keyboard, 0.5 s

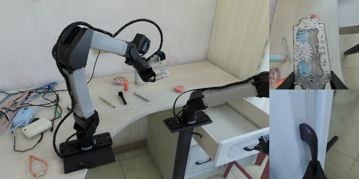R 576 721 688, -23 77 59, 26 63 -73, 8. L 78 441 888, 48 73 48, 37 33 -87, 57. Camera 605, 0 50 86, 100 0 0

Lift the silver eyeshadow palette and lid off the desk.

R> x8 L> d1 w1 x12
